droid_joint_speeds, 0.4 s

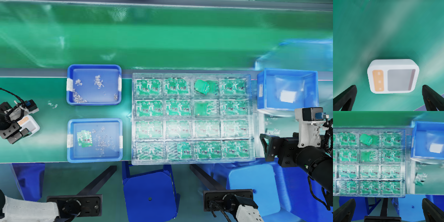R joints -12 77 97 -85 -7 -11, 271 -348 314, 45 3 -89, 1 -100 -2, 94. L joints 31 120 89 -62 0 83, 324 508 47, -4 -2 -100, -79 -62 4, 94. Camera 295 -2 816, 10 -7 -99, -1 -100 7

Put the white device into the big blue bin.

[0.00, 0.00, 0.00, 0.00, 0.00, 0.00, 0.00, 0.00, 0.00, -0.11, 0.11, 0.00, 0.00, 0.00]
